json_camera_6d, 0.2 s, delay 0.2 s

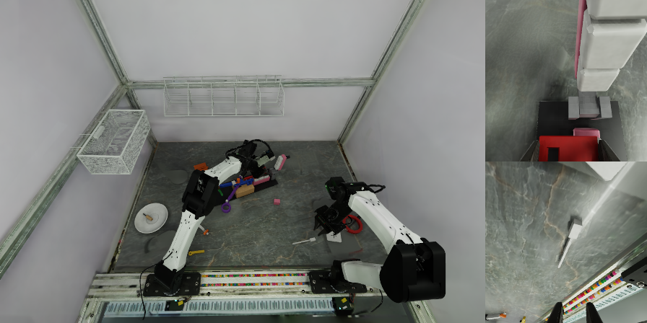R 295 270 762, -28 72 63, 51 67 -54, 19. L 112 44 1008, 65 23 72, 37 73 -57, 48. Camera 871, 1 -64 -77
{"right": {"position": [0.295, 0.270, 0.762], "rotation": [0.816, -0.172, 0.552, 0.508, 0.669, -0.543], "gripper": 0.019}, "left": {"position": [0.112, 0.044, 1.008], "rotation": [0.661, -0.642, -0.389, 0.374, 0.731, -0.571], "gripper": 0.048}}

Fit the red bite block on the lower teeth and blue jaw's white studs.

{"right": {"position": [0.295, 0.270, 0.762], "rotation": [0.816, -0.172, 0.552, 0.508, 0.669, -0.542], "gripper": 0.019}, "left": {"position": [0.116, 0.050, 1.001], "rotation": [0.669, -0.635, -0.387, 0.365, 0.734, -0.573], "gripper": 0.036}}
